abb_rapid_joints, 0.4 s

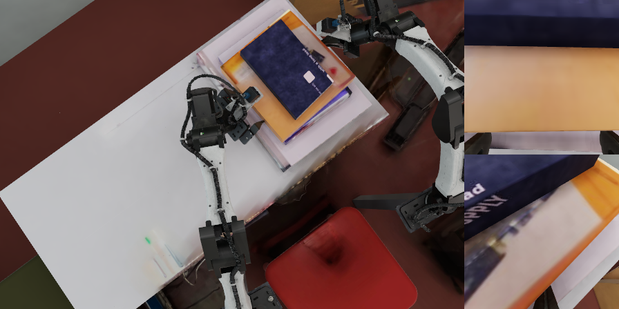R joints -5 130 106 -41 -42 -56, 528 -241 99, 36 64 -67, 87 -49 0, 0. L joints -19 134 112 -42 43 49, 469 24 96, 7 -75 -65, -98 -16 8, 94. Camera 275 182 1283, 9 -5 -99, -49 -87 0
T_ROB_R: MoveAbsJ [-4.7,129.9,105.8,-41.1,-42.4,-55.5], vmax, fine, tool0;
T_ROB_R: g_MoveTo 0.0;
T_ROB_L: MoveAbsJ [-19.3,134.0,111.6,-41.8,43.4,49.0], vmax, fine, tool0;
T_ROB_L: g_MoveTo 93.8;

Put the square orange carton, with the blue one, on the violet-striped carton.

T_ROB_R: MoveAbsJ [-3.2,129.7,105.5,-42.8,-47.7,-55.2], vmax, fine, tool0;
T_ROB_L: MoveAbsJ [-20.1,137.5,119.9,-43.7,49.0,53.5], vmax, fine, tool0;
T_ROB_L: g_MoveTo 93.7;
